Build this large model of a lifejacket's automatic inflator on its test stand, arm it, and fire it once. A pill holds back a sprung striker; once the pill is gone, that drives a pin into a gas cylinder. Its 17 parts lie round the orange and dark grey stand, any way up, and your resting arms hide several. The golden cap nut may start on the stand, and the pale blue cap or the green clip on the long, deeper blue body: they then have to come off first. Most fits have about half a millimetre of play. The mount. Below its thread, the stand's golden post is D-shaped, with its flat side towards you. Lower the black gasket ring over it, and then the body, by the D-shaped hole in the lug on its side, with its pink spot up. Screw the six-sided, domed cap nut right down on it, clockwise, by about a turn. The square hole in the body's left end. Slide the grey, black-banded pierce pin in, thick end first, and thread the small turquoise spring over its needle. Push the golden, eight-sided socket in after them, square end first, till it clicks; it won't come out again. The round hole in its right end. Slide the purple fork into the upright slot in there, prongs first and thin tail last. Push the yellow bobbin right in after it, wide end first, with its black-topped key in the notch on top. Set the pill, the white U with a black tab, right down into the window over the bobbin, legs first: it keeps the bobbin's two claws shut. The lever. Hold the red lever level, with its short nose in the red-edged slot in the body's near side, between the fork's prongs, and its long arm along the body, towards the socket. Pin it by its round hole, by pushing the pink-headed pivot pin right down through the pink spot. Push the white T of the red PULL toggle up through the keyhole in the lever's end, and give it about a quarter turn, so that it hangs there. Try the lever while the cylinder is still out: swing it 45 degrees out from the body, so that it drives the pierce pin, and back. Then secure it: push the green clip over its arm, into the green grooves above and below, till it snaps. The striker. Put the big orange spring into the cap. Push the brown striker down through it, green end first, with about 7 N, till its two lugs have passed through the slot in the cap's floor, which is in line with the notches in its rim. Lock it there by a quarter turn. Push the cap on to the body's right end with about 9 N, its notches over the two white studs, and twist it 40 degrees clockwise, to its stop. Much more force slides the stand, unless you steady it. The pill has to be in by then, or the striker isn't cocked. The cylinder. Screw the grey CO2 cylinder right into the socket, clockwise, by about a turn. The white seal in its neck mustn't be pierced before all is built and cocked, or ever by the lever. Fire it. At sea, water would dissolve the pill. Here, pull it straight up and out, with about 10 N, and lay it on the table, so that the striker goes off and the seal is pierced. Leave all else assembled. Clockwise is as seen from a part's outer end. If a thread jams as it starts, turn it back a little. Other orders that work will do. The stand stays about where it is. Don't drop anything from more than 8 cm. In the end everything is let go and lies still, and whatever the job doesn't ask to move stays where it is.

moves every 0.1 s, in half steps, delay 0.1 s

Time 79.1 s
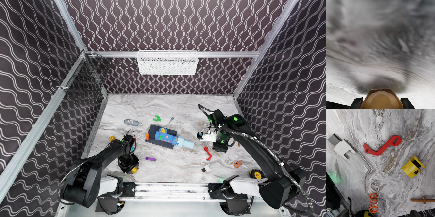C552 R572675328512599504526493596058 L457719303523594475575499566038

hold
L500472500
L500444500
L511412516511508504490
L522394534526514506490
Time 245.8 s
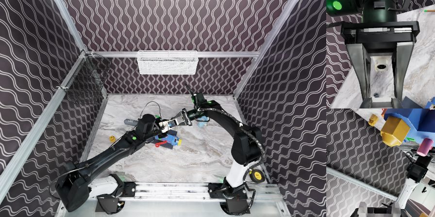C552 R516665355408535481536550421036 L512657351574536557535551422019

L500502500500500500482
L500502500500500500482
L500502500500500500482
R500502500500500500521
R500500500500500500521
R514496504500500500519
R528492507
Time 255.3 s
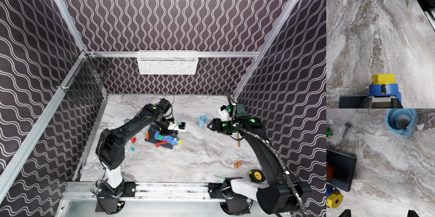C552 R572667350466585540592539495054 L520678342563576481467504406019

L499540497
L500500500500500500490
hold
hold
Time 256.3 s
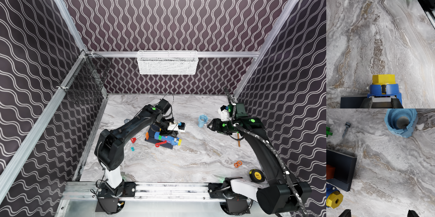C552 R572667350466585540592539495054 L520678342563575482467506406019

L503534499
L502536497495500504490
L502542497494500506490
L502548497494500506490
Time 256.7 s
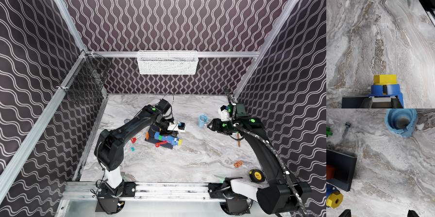C552 R572667350466585540592539495054 L520678342564575483467507406019

L502548497494500506490
L500500500500500500490
L500500500
hold
L502502497
L502500497
L501498494498502503490
L500494496495500504490
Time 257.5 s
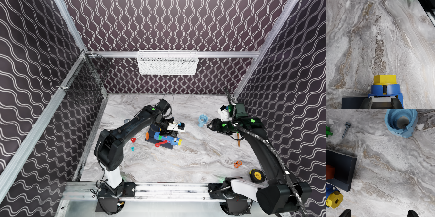C552 R572667350466585540592539495054 L519678342564575483467507406019

L500492496494500506490
L499496495493500508490
L500502493490500508490
L500510493491502507490
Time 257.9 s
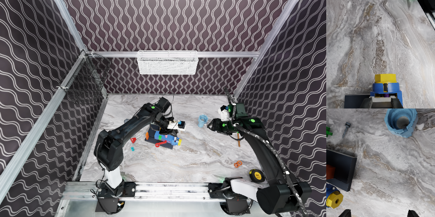C552 R572667350466585540592539495054 L519674342563576484467507406019

L501518494490502506490
L503522495492502505490
L505520496492502505490
L506518497494502503490
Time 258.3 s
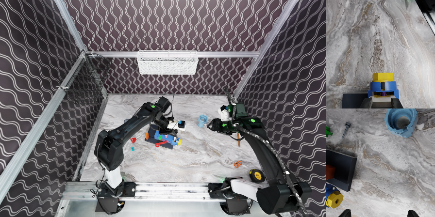C552 R572667350466585540592539495054 L519674342562576482467505406019

L505514496
L504508498
hold
hold
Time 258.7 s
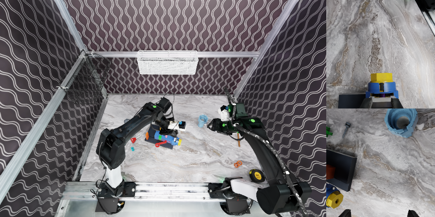C552 R572667350466585540592539495054 L519676342561577480467502406019

hold
L501504503501500498490
L499508506502498497490
L500512504
L500516504500498496490
L498520503
L498522503
L499518502
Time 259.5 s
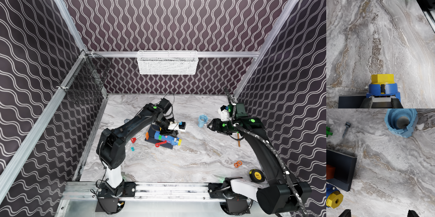C552 R572667350466585540592539495054 L520678342562576480467503406019

L499518502
L499520502
L499522502
L501520503
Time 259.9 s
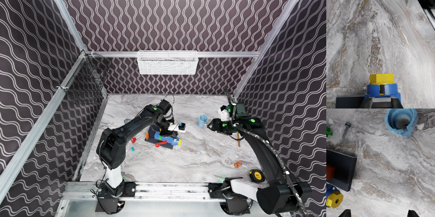C552 R572667350466585540592539495054 L520681342562576480467502406019

L501520503501500498490
L499520502
L499524502
L501528503
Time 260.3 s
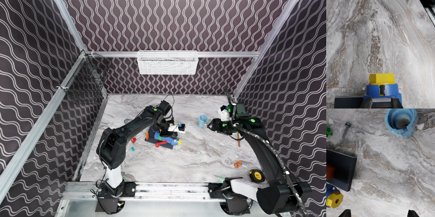C552 R572667350466585540592539495054 L520682342562576480467503406019

L501524503
L499522502
L498520499
L498518499
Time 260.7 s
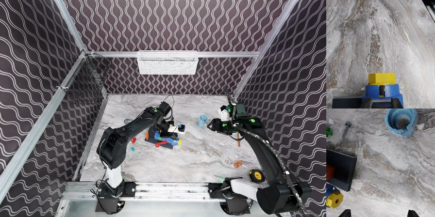C552 R572667350466585540592539495054 L520684342562576480467502406019

L498514499
L498510499
L498510499
L498510499
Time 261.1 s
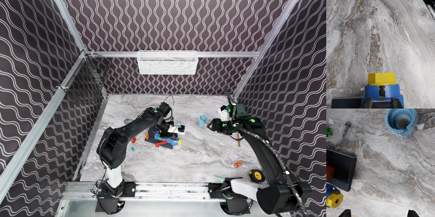C552 R572667350466585540592539495054 L520685342562576480467503406019

L497510501
L500500500
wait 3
L500500500500500500517
L500500500500500500517
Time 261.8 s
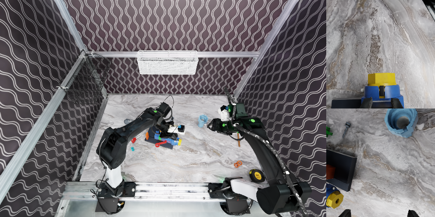C552 R572667350466585540592539495054 L520685342562575480467503406020

L471478506500498500515
L442456512501496503500
L416454504499488506500
L402452501501480510500
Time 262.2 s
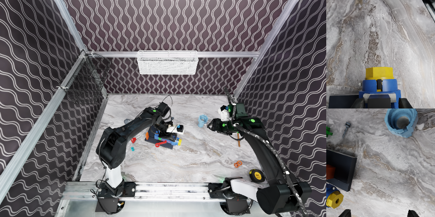C552 R572667350466585540592539495054 L516685342561576480468500405035

L400456488503478511500
L398478480500476516500
L396496483495474520500
L398506489494472522500
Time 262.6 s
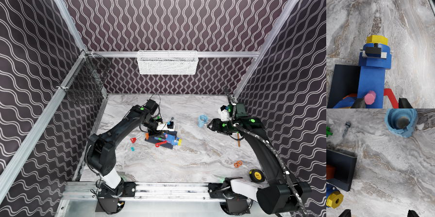C552 R572667350466585540592539495054 L502679343560579488479501402035

L399510494494470522500
L399512494494468522500
L410512496495470520500
L410518498497468521500
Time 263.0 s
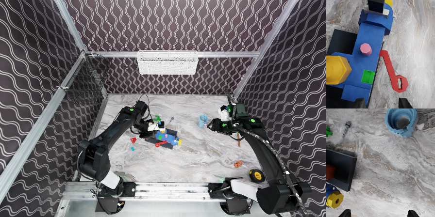C552 R572667350466585540592539495054 L485681343553585496497497400035

L410524503496466523500
L421522505497470521500
L423528513497468521500
L423534517497466521500
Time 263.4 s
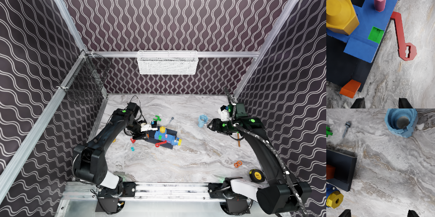C552 R572667350466585540592539495054 L474686344545589501512495401035

L433530516498470520500
L436534525500468521500
L438542531501466522500
L443544529501468519500
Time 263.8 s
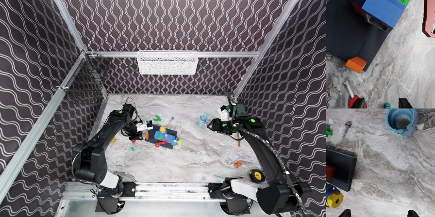C552 R572667350466585540592539495054 L465691347536593506527496404035

L446552533498468520500
L453552537498470520500
L455552536499472518500
L459544530500474516500
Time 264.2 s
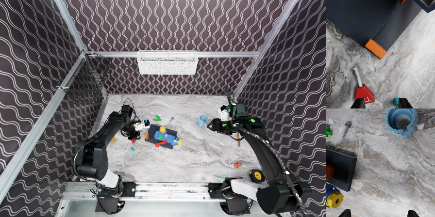C552 R572667350466585540592539495054 L459699352527596509540497408035

L467536525499478513500
L472530523500482512500
L477528519498484511500
L479524516499486509500
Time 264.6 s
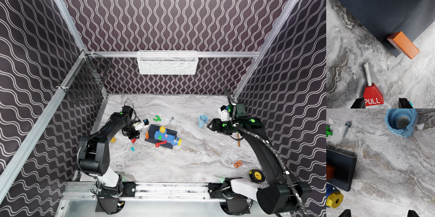C552 R572667350466585540592539495054 L457703355523597511546499411035

L481522512499486509500
L482520510498488508500
L482522510498488508500
L483520509498490508500
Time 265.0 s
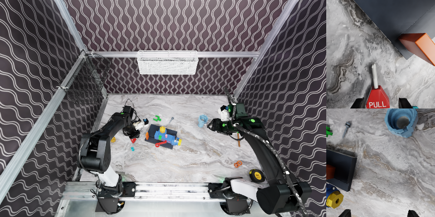C552 R572667350466585540592539495054 L455706357519597512551500414035

L484514507499492506500
L486508504500494504500
L488506500498494503500
L489506498498496503500
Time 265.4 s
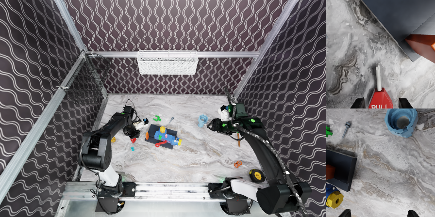C552 R572667350466585540592539495054 L455707358518598512552501415035

L488506497498496503500
L488506497498496503500
L489506498498496503500
L492506498
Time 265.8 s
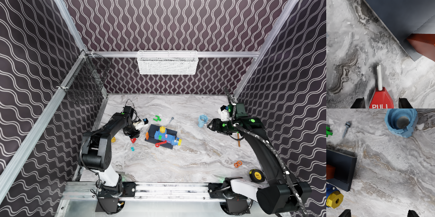C552 R572667350466585540592539495054 L454708358517598512553501415035

L495504497
L497502498
hold
hold
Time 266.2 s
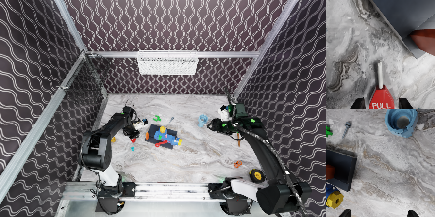C552 R572667350466585540592539495054 L453708358516598512554501416035

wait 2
L505518503
L506534506500498500500
L508538507
L509534508
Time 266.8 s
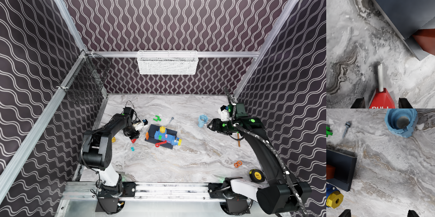C552 R572667350466585540592539495054 L453713358516598510555500416035

L509524512
L509522512
L510522511
L509516508
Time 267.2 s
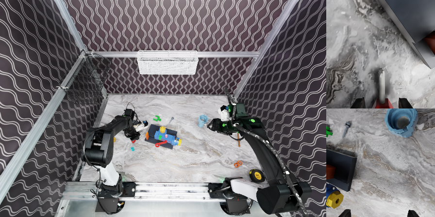C552 R572667350466585540592539495054 L453717359516598511556500417035

L510514506
L510512506
L511516504
L510516503
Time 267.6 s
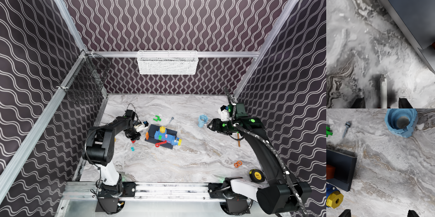C552 R572667350466585540592539495054 L454719359516598512556501417035

L508510502
L508504502
L508502502
L508500502
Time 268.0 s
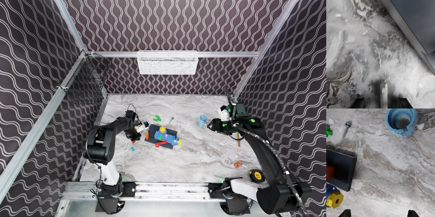C552 R572667350466585540592539495054 L454720360516598512556501417035

L507500500
L505502499
hold
hold
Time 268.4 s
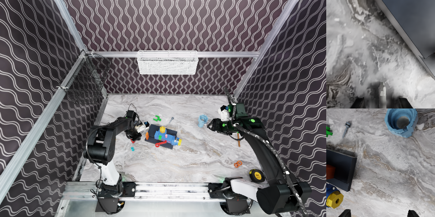C552 R572667350466585540592539495054 L455720360516598512555501417035

hold
L500500500497500501465
L500500500497500501465
L500500500500500500486
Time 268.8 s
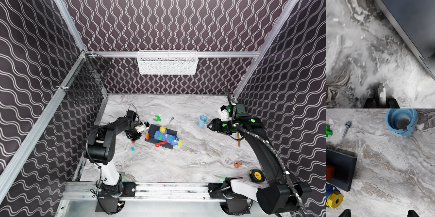C552 R572667350466585540592539495054 L455720360516598512555501417006

L500498500500500500495
L500498500500500500495
L500498500500500500495
L493472500
L487444499498498499495
L473442498500492500495
L466448499504488498495
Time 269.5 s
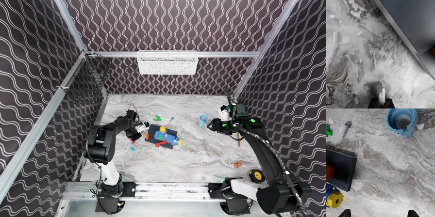C552 R572667350466585540592539495054 L454718359515598509556499417006

L461462496505486499495
L464472495504488498495
L476480493503492499495
L485488494503494499495
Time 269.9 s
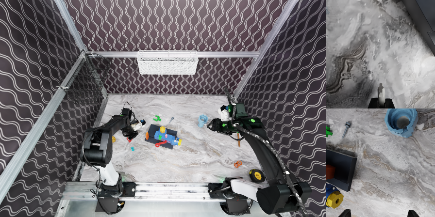C552 R572667350466585540592539495054 L449715359515598511561500421006

L494496494
L493500496
L493502500
L492504505508500498495
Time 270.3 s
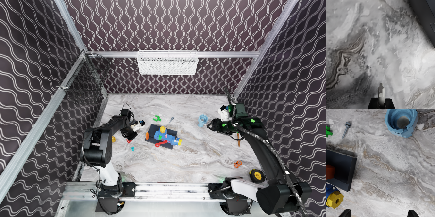C552 R572667350466585540592539495054 L448716357515598510562498421006

L494502506508500498495
L494498506505500499495
L496494507505500499495
L496492507505500499495
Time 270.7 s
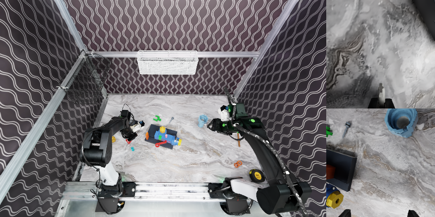C552 R572667350466585540592539495054 L448717357515598510562499422006

L496492507505500499495
L496492507505500499495
L497492505
L500494504
L501494503
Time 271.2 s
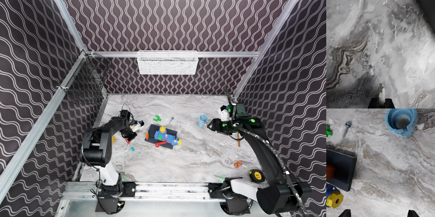C552 R572667350466585540592539495054 L447717358515598512563500422006

L502494501
L503494499
L503496499
hold
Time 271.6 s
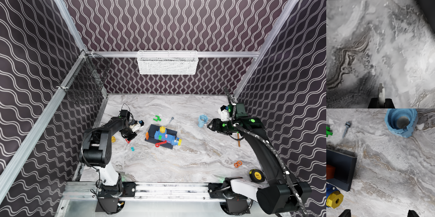C552 R572667350466585540592539495054 L447717358515598513562501422006

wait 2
L500506500
L500510500
L500516500
L499518502
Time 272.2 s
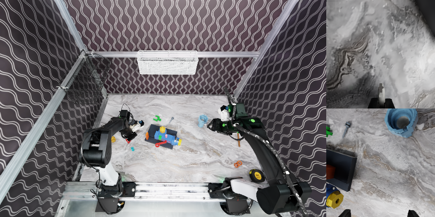C552 R572667350466585540592539495054 L447717358515598513562501422006

L499522502
L499524502
L498522499
L498520499
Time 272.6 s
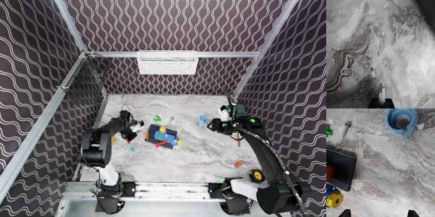C552 R572667350466585540592539495054 L447718359515598515562502422006

L498518499
L499518497
L498518496
L498518496495500501495
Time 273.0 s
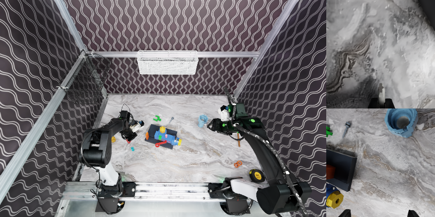C552 R572667350466585540592539495054 L447718359515598515562502421006

L498516496
L498508499
hold
hold
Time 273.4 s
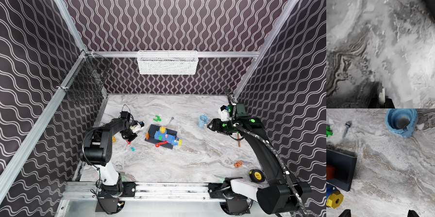C552 R572667350466585540592539495054 L447720358515598513562501421006

hold
L498502499499500502524
L498500499499500502524
L492472493498500503526
L487442487495498504509
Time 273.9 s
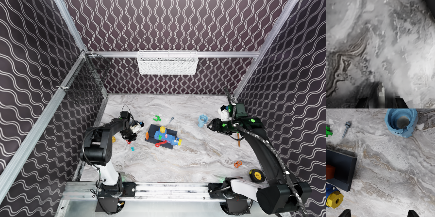C552 R572667350466585540592539495054 L447720358515598513562500421032

L487438487487500518513
L488440493481500528509
L488456488473500538513
L487474474463498543509
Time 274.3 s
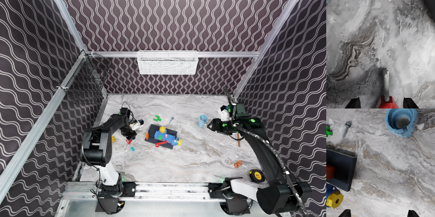C552 R572667350466585540592539495054 L446712360507599508561503421048

L480488463457496546513
L475488460458494547509
L473480463462494545505
L475476464464494546500
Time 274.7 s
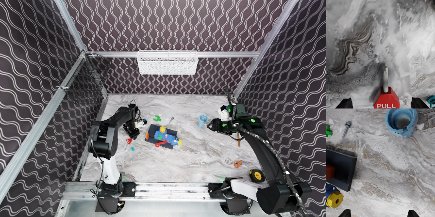C552 R572667350466585540592539495054 L446712358488599490560500420061

L475476464465494544500
L475476464466494543500
L476476465472496532500
L479476469481496524500
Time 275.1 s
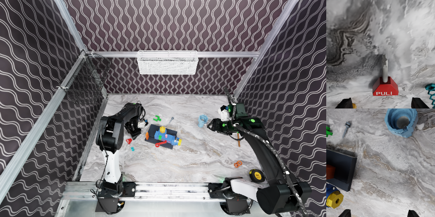C552 R572667350466585540592539495054 L445711358474594479561499421061

L484478472488498516500
L488480477490498513500
L491482481491498511500
L492482482492500509500
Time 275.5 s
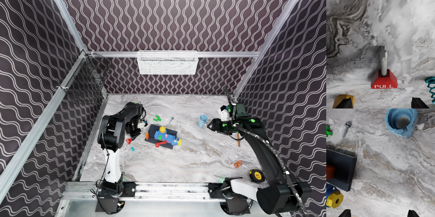C552 R572667350466585540592539495054 L443710356469592474562499422061

L494486487493500508500
L496490491495500504500
L496494495
hold
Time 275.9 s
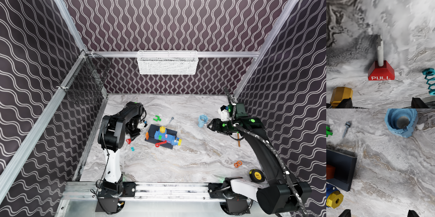C552 R572667350466585540592539495054 L442708354467590472562499422061

hold
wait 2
L493518496
L486534492
L484538491
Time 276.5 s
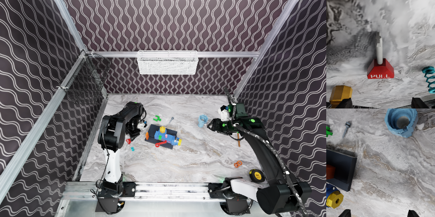C552 R572667350466585540592539495055 L442710353466590471562498422061

L485540494
L487536502
L487534502
L489530503
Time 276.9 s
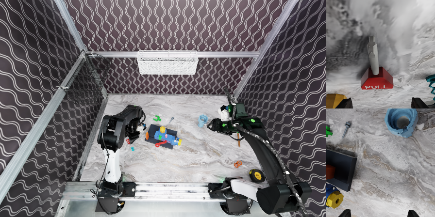C552 R572667350466585540592539495055 L440714351466589470563498422061

L492524505
L492524505
L492524502
L489528498
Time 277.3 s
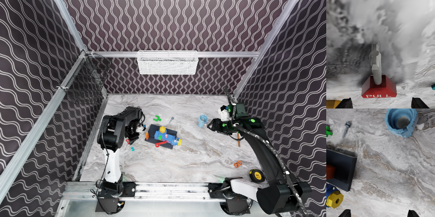C552 R572667350466585540592539495055 L439717351466590471563499422061

L490526497
L493522500
L495516501
L496514502
